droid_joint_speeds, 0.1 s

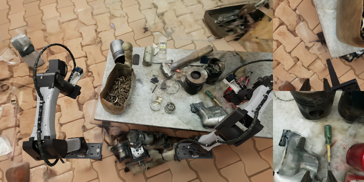R joints -48 92 84 -77 -28 -81, 261 -483 158, 40 26 -88, 56 -83 1, 24. L joints 5 76 84 -83 7 28, 254 316 209, 28 -10 -96, -40 -91 -2, 20. Camera -123 6 951, 46 0 -89, 0 -100 0

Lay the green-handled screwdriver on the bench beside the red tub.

done
